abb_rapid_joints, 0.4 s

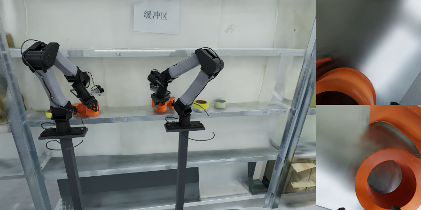R joints 43 56 26 -30 24 12, 210 -199 71, 61 2 -80, 34 -91 23, 45. L joints -14 72 34 -33 18 39, 226 208 47, 23 -36 -90, -83 -56 1, 45. Camera -841 -55 435, 94 -12 -33, -13 -99 0
T_ROB_R: MoveAbsJ [43.0,55.7,26.3,-29.8,24.2,12.0], vmax, fine, tool0;
T_ROB_R: g_MoveTo 45.4;
T_ROB_L: MoveAbsJ [-13.8,71.5,34.4,-33.2,17.7,39.0], vmax, fine, tool0;
T_ROB_L: g_MoveTo 45.1;

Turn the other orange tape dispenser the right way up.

T_ROB_R: MoveAbsJ [39.6,61.5,23.7,-16.6,20.9,8.3], vmax, fine, tool0;
T_ROB_R: g_MoveTo 46.4;
T_ROB_L: MoveAbsJ [-14.3,67.0,41.6,-45.0,17.8,38.6], vmax, fine, tool0;
T_ROB_L: g_MoveTo 46.0;
